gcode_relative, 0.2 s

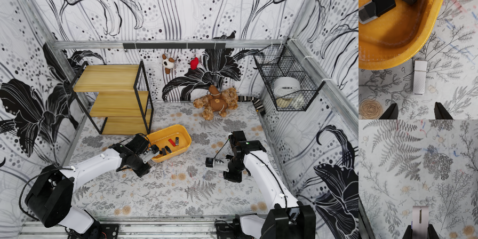R 198 -255 115, 4 20 -98, 98 -21 -1, 16. L 262 114 56, 18 -18 -97, -73 -68 -1, 43. Camera -111 -72 883, 63 2 -78, 0 -100 -3

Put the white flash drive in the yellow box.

T1 G91 G1 X0.0 Y0.0 Z0.0 A0.0 B0.0 C0.0 S0.0
T2 G91 G1 X-1.1 Y0.2 Z-6.2 A-0.1 B-0.4 C-0.6 S43.7
